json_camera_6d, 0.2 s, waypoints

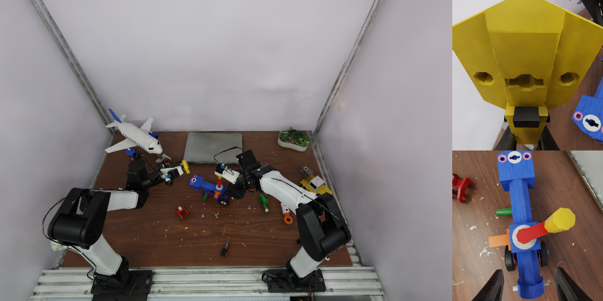R 13 154 891, -52 32 79, 42 -71 57, 55. L -183 62 898, 79 -38 48, 35 92 16, 23. Camera 896, 1 -63 -78
{"right": {"position": [0.013, 0.154, 0.891], "rotation": [-0.743, -0.628, -0.231, 0.423, -0.708, 0.566], "gripper": 0.055}, "left": {"position": [-0.183, 0.062, 0.898], "rotation": [0.508, -0.043, -0.860, 0.348, 0.924, 0.159], "gripper": 0.023}}

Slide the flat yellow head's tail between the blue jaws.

{"right": {"position": [0.017, 0.164, 0.886], "rotation": [-0.761, -0.613, -0.212, 0.412, -0.709, 0.573], "gripper": 0.054}, "left": {"position": [-0.183, 0.062, 0.898], "rotation": [0.508, -0.044, -0.860, 0.348, 0.924, 0.159], "gripper": 0.010}}
